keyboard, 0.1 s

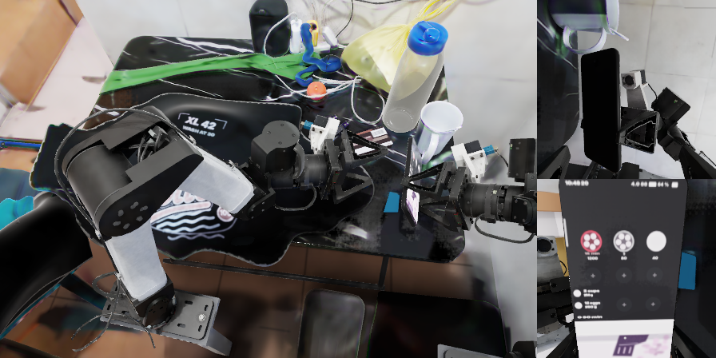R 210 624 316, -78 49 40, 44 87 -20, 73. L 133 581 351, 99 14 9, 14 -99 4, 95. Camera 727, -8 86 50, 100 9 0

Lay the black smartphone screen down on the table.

R> r1 s1 j2 x11 L> d2 f1
